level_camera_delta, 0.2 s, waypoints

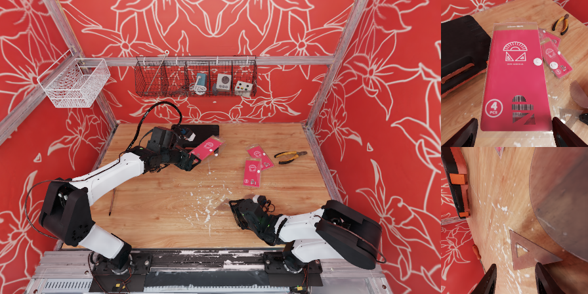R 50 815 397, -47 57 67, 33 82 -47, 43. L -122 668 545, 56 66 50, 75 -15 -64, 79. Camera 848, 0 74 67, 100 0 0

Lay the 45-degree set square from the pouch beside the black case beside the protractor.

R503499494500499500501 L500500500500500498459
